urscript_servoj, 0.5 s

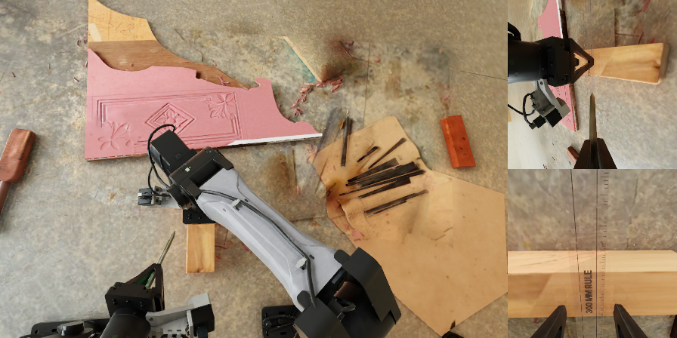R joints 41 106 79 -60 0 -49, 261 1 80, 2 4 -100, 100 -1 2, 46. L joints -87 51 46 -66 -42 15, 126 71 183, 68 -20 -70, -72 0 -70, 7. Camera 152 -24 712, 28 -14 -95, -4 -99 14
servoj([0.7106, 1.8480, 1.3762, -1.0479, 0.0033, -0.8524]) # right
rq_move(128) # right
servoj([-1.5201, 0.8839, 0.8043, -1.1592, -0.7269, 0.2548]) # left
rq_move(235) # left

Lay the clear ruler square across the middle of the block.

servoj([0.7128, 1.7767, 1.3879, -1.0552, 0.0061, -0.8501]) # right
rq_move(255) # right
rq_move(255) # left
